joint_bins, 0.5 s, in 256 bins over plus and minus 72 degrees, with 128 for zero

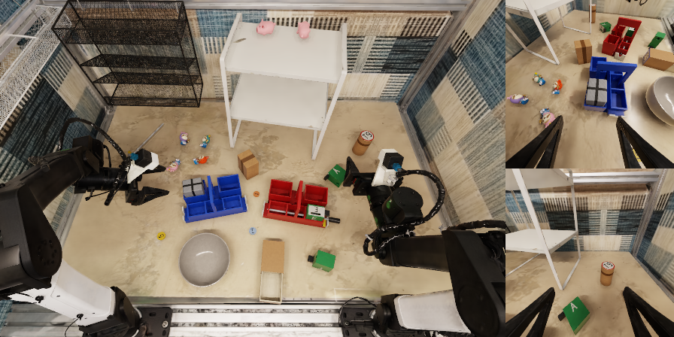R joints 0 88 13 71 -2 2, 375 -302 154, 100 3 -8, 2 -100 -3, 94. L joints 16 100 63 -51 57 88, 334 255 122, 25 -79 -55, -96 -29 -1, 70. Camera -2 0 744, 52 1 -86, 0 -100 -1

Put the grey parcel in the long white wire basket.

128 128 128 128 128 128 255 128 131 131 128 128 129 189
